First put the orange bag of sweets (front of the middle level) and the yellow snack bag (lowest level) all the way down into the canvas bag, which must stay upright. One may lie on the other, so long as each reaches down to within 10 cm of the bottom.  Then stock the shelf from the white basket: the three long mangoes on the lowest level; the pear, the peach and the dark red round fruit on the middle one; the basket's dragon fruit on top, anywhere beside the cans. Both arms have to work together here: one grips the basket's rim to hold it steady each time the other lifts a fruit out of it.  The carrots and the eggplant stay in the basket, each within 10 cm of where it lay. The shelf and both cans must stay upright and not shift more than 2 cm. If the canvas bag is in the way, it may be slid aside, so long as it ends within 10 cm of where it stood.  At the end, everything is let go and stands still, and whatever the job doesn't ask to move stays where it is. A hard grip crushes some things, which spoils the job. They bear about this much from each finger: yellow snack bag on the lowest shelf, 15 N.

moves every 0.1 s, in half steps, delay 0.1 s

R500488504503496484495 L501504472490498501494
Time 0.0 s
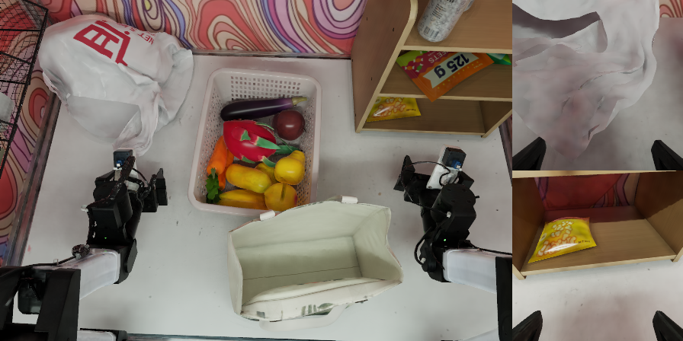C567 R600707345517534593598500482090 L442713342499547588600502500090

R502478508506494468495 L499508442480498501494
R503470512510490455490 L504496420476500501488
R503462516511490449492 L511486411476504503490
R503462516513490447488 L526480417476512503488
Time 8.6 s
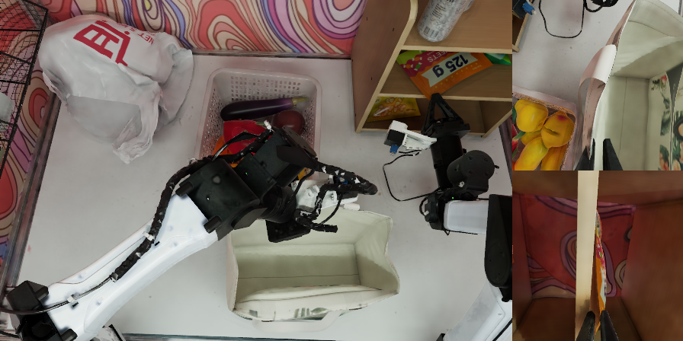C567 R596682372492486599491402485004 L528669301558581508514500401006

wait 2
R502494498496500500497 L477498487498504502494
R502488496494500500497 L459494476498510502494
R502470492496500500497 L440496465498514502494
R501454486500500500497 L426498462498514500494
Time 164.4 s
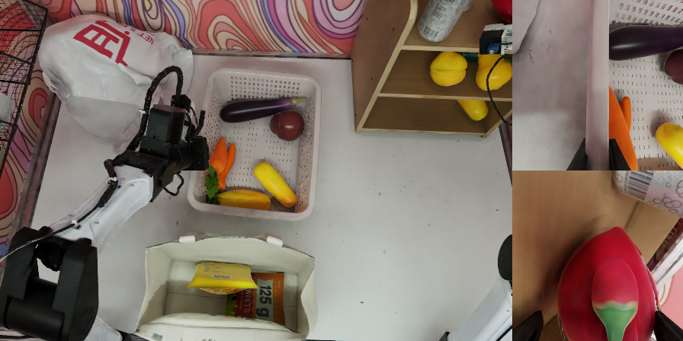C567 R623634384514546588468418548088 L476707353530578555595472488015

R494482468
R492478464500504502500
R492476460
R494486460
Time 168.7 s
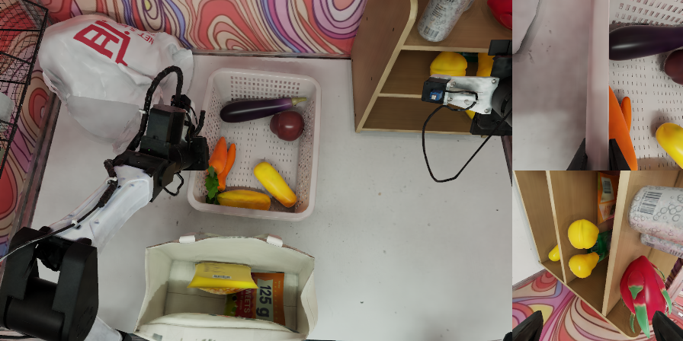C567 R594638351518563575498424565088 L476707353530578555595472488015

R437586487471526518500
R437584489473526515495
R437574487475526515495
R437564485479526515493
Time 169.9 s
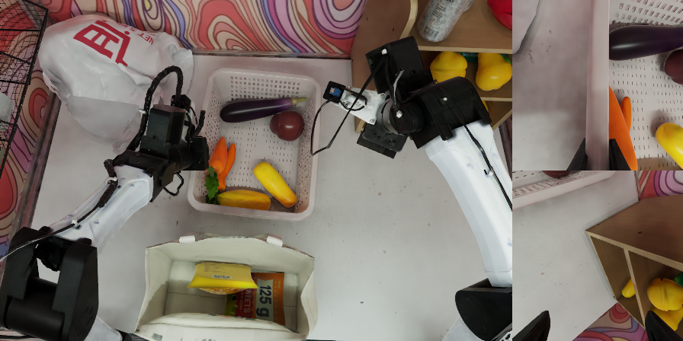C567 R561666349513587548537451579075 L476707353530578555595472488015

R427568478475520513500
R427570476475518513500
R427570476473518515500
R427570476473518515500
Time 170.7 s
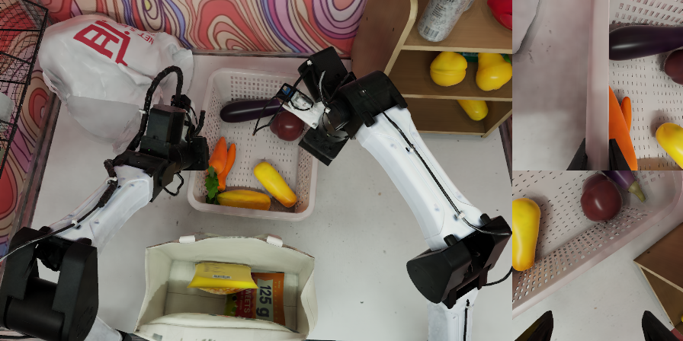C567 R538684349503595530558474577071 L476707353530578555595472488015

R428572470473518513500
R426572472473518513500
R432570471473516513500
R450554473476512507500
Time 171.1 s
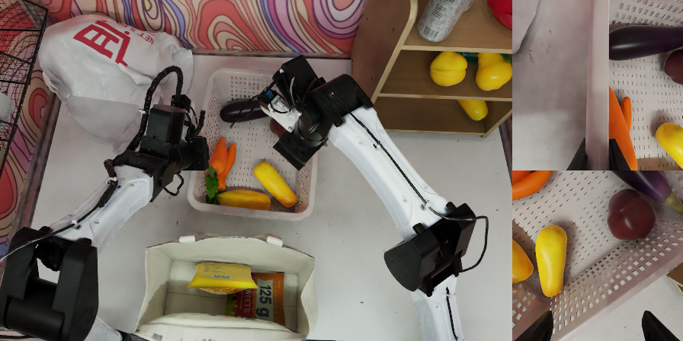C567 R527693348496597522567486573071 L476707353530578555595472488015

R460550472478510505500
R465544474482508503500
R466544472482506503500
R468544472482504501500
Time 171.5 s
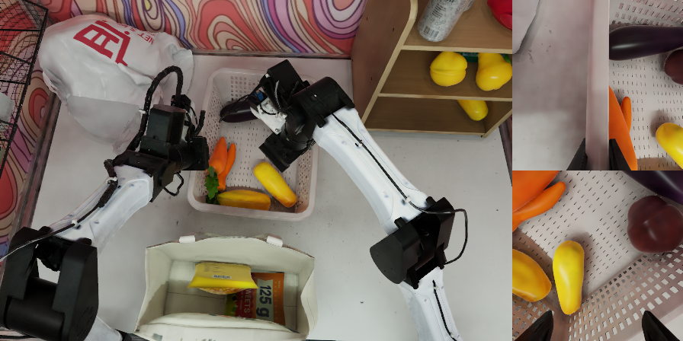C567 R520699347491598517572495569071 L476707353530578555595472488015

R477536475486500501500
R481534479488500499500
R485532479488498497500
R483536479488498497500
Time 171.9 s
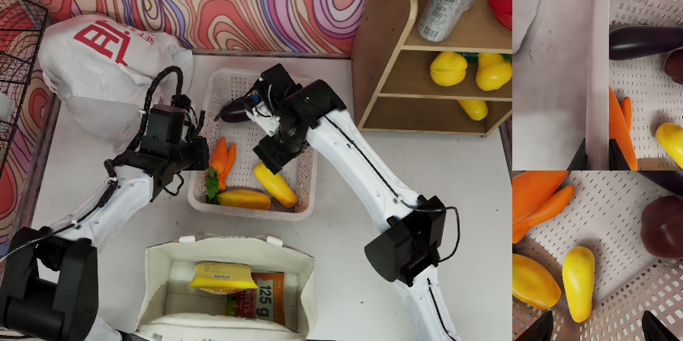C567 R517701346489598514574499567071 L476707353530578555595472488015

R481540479488498497500
R483538477488498497500
R483536479490496497500
R485530481490496497500
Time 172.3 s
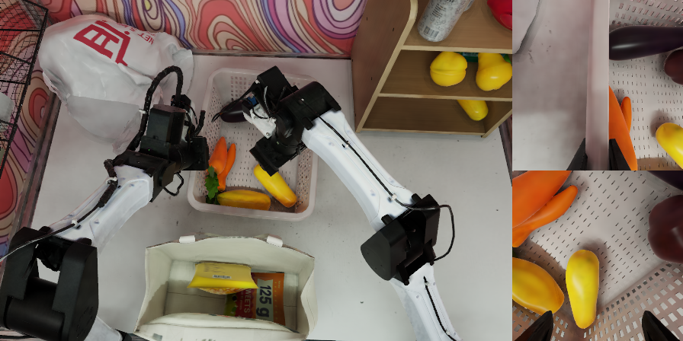C567 R516704346488599512575501566071 L476707353530578555595472488015

R489528483490496495500
R491526482492496494500
R497524476490496493500
R499524472490496493500
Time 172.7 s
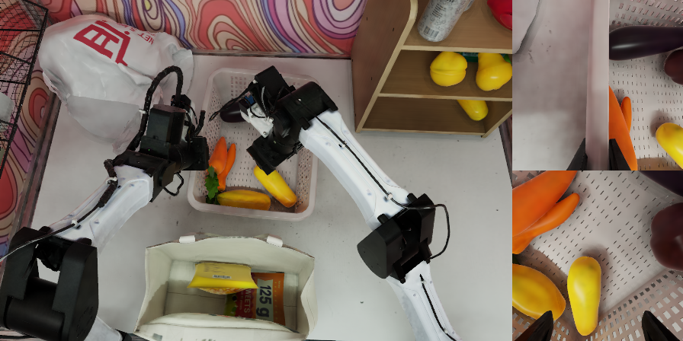C567 R514705347487598513575501566071 L476707353530578555595472488015

R499524474490496493500
R501522476490496493500
R505522480490498493500
R507518488492498494500
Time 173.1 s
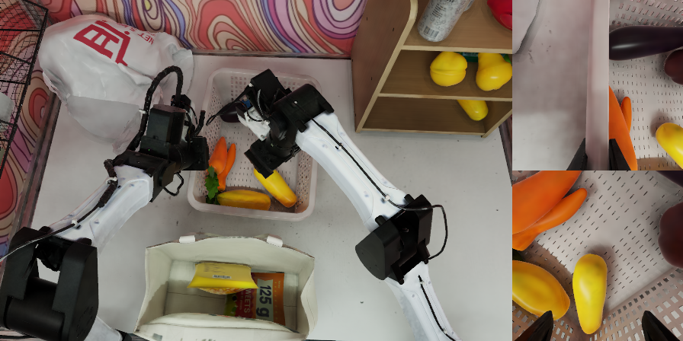C567 R513706345488599510574502567071 L476707353530578555595472488015

R506508496
hold
R500496502
R498494504
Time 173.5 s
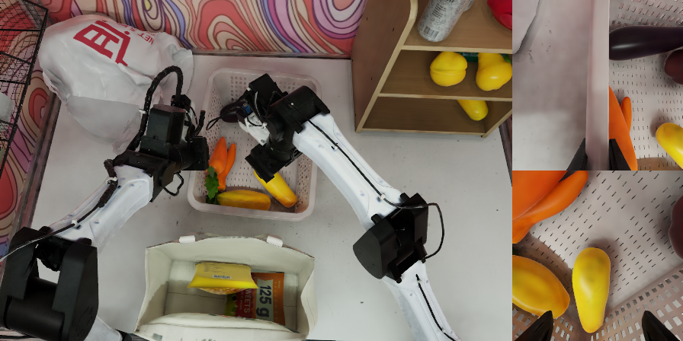C567 R514708343491599507574502567071 L476707353530578555595472488015

R498494504
R498494504
R498496504
R498496504
R498496504
R498496504
hold
R502504500
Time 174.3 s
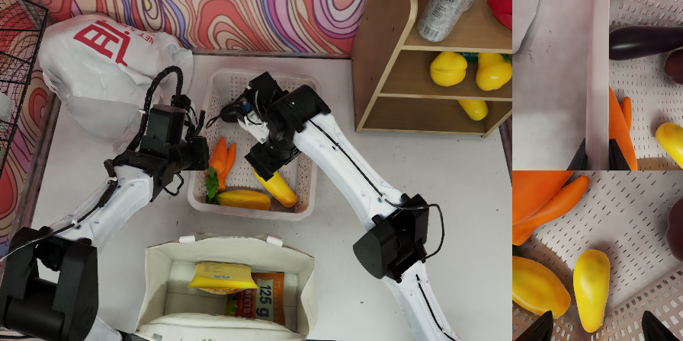C567 R514707344489599508574502568071 L476707353530578555595472488015

R502506500
R502504498
R494528502502500500500
R486550507506498500500
R486560507
R483540511508498504500
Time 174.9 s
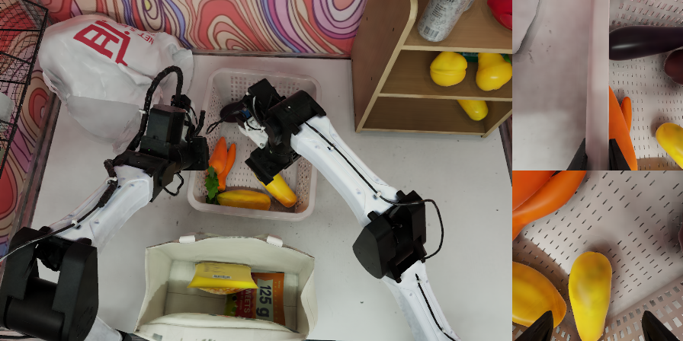C567 R514714343492600505573503568071 L476707353530578555595472488015

R477522517512498505500
R481520515512498505500
R488530505506498502500
R496538496502498498500
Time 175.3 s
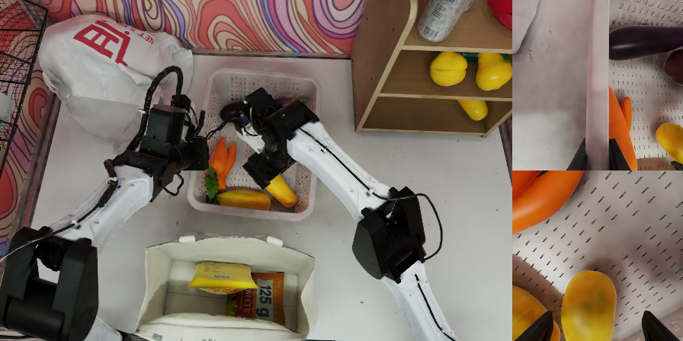C567 R513721344491599506573502568071 L476707353530578555595472488015

R494520498
R496512498
R496506498502498500495
R496504498502498500495
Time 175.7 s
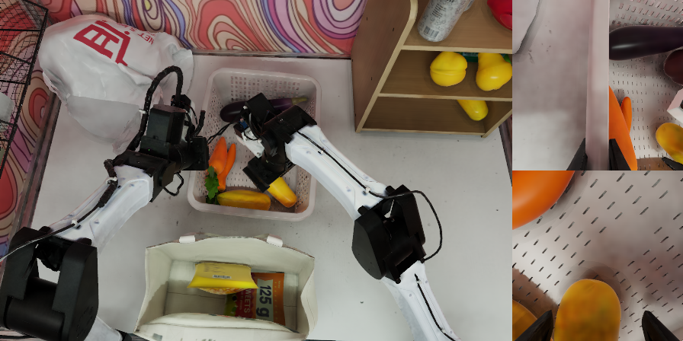C567 R513724344491599506573502568070 L476707353530578555595472488015

R498502498502498498490
R496502498502500500490
R498502498502500498490
R500502498502500498490
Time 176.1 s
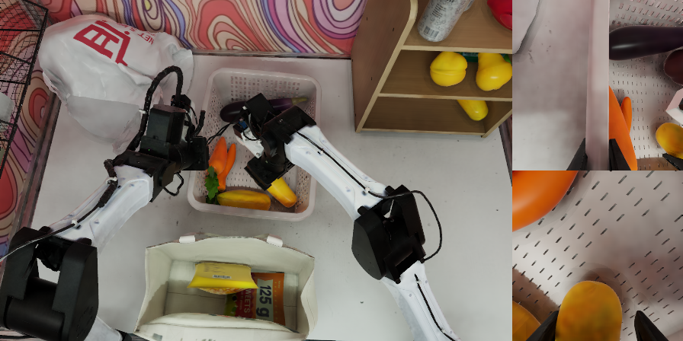C567 R512724344491599507573502569057 L476707353530578555595472488015

R500498500502500498490
R502498502502500500490
R504496502502502500490
R504496502502502500490
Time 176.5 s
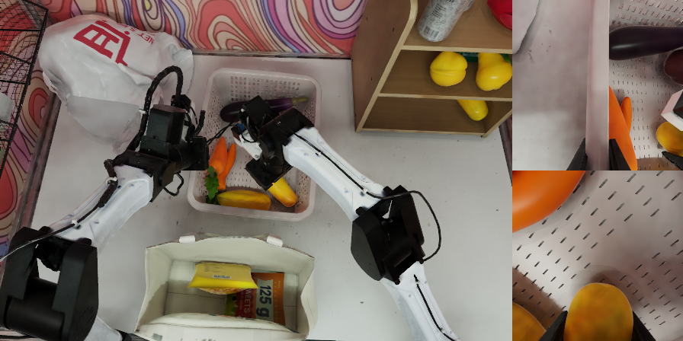C567 R512725343491599507572502569043 L476707353530578555595472488015

R504492502502502500490
R504490502500502500490
R504490502500502500490
R504490502500500500495
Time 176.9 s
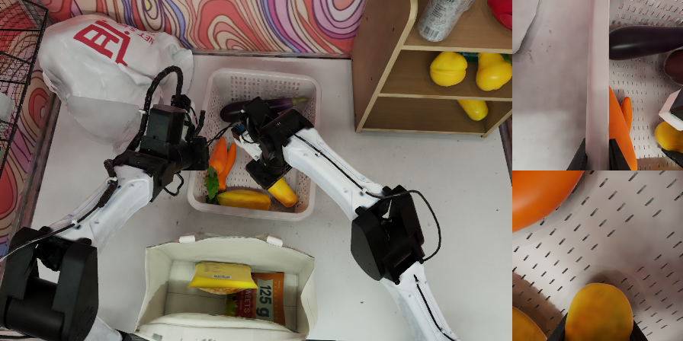C567 R511726343491599507572502569036 L476707353530578555595472488015

R504490502500500500495
R504476498500500500495
R506462494500500500505
R508448492
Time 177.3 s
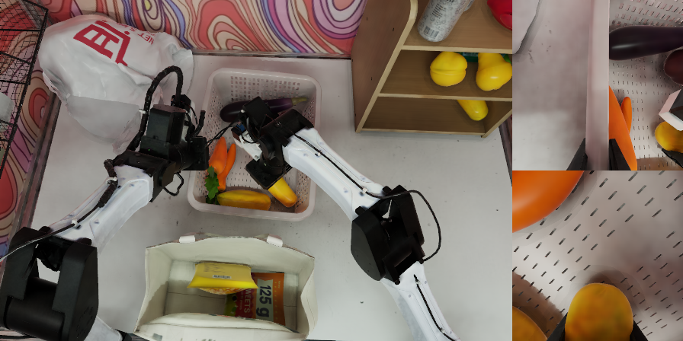C567 R512726343491599507572502569036 L476707353530578555595472488015

R509436487500500498500
R507410490
R507388490504500502500
R500378502510500507500
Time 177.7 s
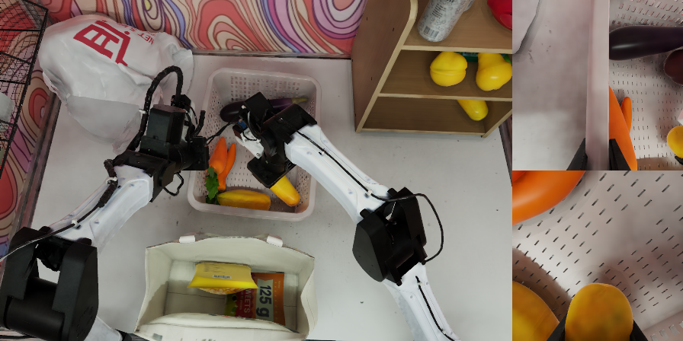C567 R513719342492599506572502569036 L476707353530578555595472488015

R493380510515500513500
R491414513513500511500
R494450504506500508500
R498476498
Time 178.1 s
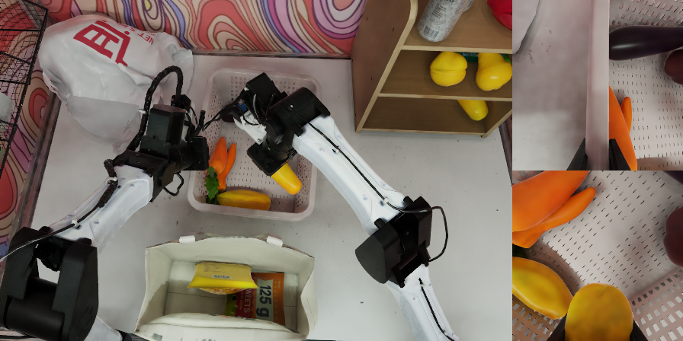C567 R512704344488599512572500569036 L476707353530578555595472488015

R498484498
R494484502
R492484504504500506500
R492484506504500506500
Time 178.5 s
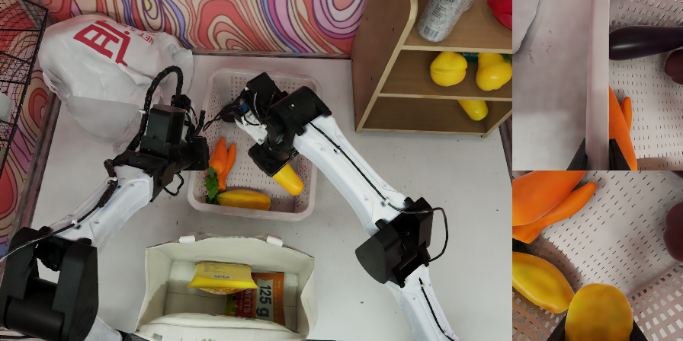C567 R513704343489599511572500569036 L476707353530578555595472488015

R494486506504500506500
R494486506
R494490504
R494494502
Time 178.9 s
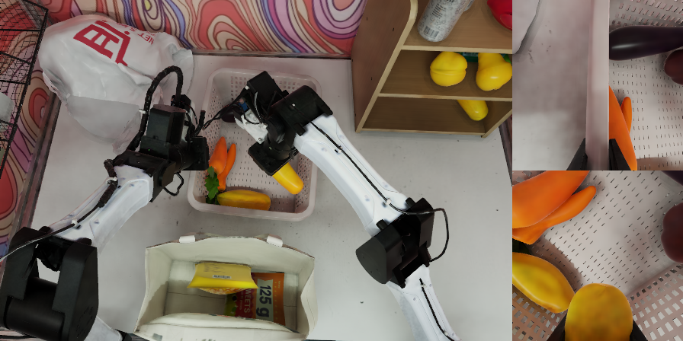C567 R512702343488599512572500569036 L476707353530578555595472488015

R496498502
R498504500
R498508498
R498508496
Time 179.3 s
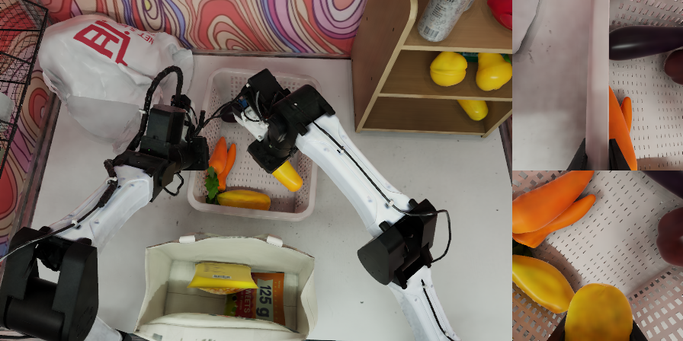C567 R512701344487598514572500569036 L476707353530578555595472488015

R500508496
R502508498
R502508498
R502508498
R500508498
R500508498
R500506498
R502506498
R502504500
hold
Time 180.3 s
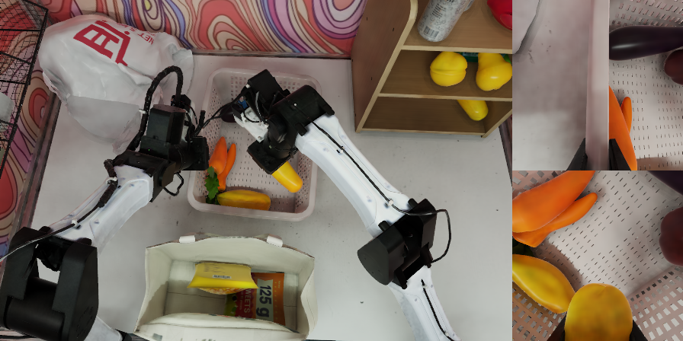C567 R512702344487598513572500569036 L476707353530578555595472488015

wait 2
R503474514514496493500
R507446526529490488500
R516422539543484488500
R522412543551478487500
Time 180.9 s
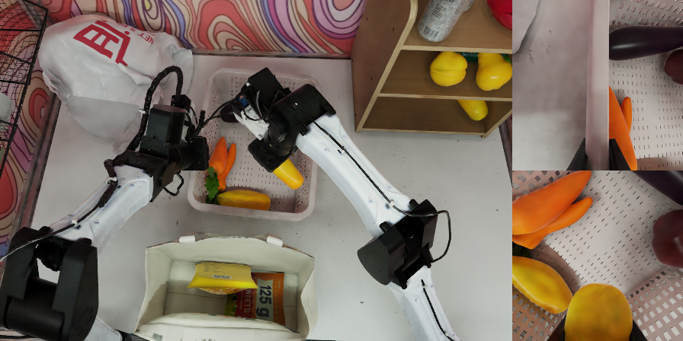C567 R512699346488598518571496570036 L476707353530578555595472488015

R534408544556472491500
R545412548558470493500
R559436549556470491500
R569454552556470491500
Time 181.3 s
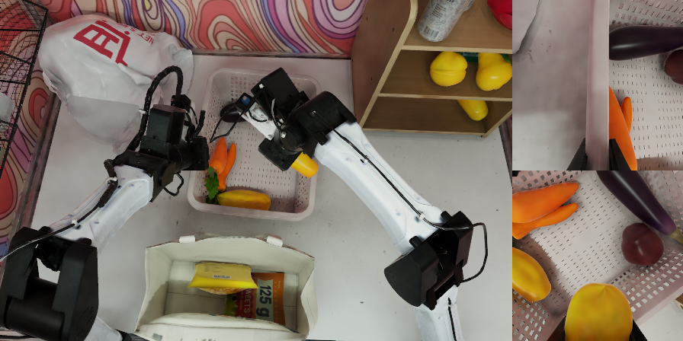C567 R518690347489593535560478577036 L476707353530578555595472488015

R579470556556472491500
R579474556556472493500
R571470554558472495500
R567466555560470497500
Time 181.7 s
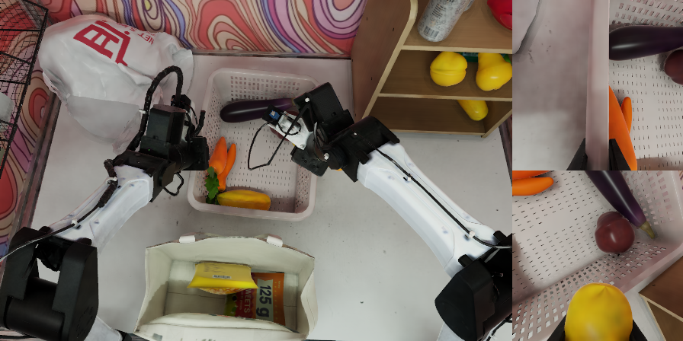C567 R532691349488586549548462579036 L476707353530578555595472488015

R565466551560470497500
R563466551558468497500
R561468549558468497500
R559466547560466497500
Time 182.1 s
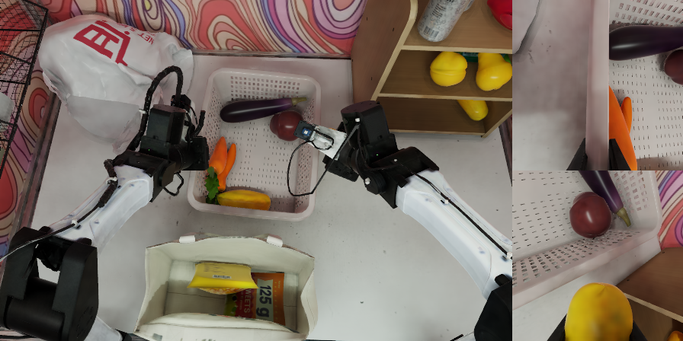C567 R546693351483576563537446576036 L476707353530578555595472488015

R560468541560466497500
R558466541560464497500
R558462541562464497500
R558462539562464495500
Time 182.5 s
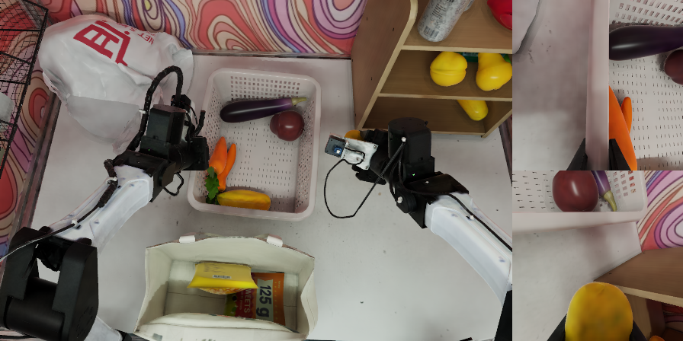C567 R559697353476564573527432569036 L476707353530578555595472488015

R558464537560466493500
R556466537560468493500
R556478539556470493500
R554500537548472492500
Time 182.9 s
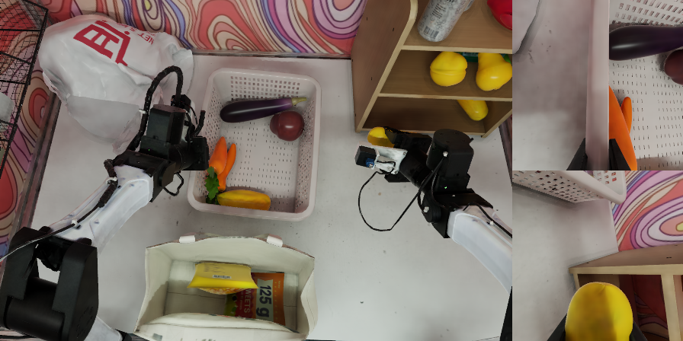C567 R572696356467548581518419555036 L476707353530578555595472488015

R550518541536478492500
R546522544530482494500
R531520552524488495500
R521516563520492497500
